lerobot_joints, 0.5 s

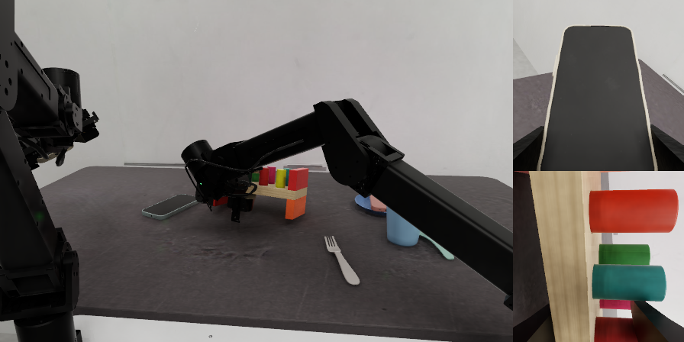R joints 55 154 130 -23 69 -45, 474 93 80, 90 -33 -28, 26 -11 96, 47. L joints 19 62 34 7 -21 -29, 311 480 194, 70 63 -34, 72 -60 35, 75. Camera -355 3 346, 96 10 -27, 10 -99 0
{"right_j1.pos": 55.4, "right_j2.pos": 154.0, "right_j3.pos": 130.4, "right_j4.pos": -22.9, "right_j5.pos": 68.6, "right_j6.pos": -44.5, "right_grip.pos": 54, "left_j1.pos": 19.2, "left_j2.pos": 61.7, "left_j3.pos": 34.2, "left_j4.pos": 6.7, "left_j5.pos": -20.8, "left_j6.pos": -29.3, "left_grip.pos": 85}

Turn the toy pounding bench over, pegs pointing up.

{"right_j1.pos": 55.3, "right_j2.pos": 153.9, "right_j3.pos": 129.8, "right_j4.pos": -22.9, "right_j5.pos": 67.5, "right_j6.pos": -45.2, "right_grip.pos": 100, "left_j1.pos": 19.2, "left_j2.pos": 61.7, "left_j3.pos": 34.2, "left_j4.pos": 6.7, "left_j5.pos": -20.8, "left_j6.pos": -29.3, "left_grip.pos": 38}
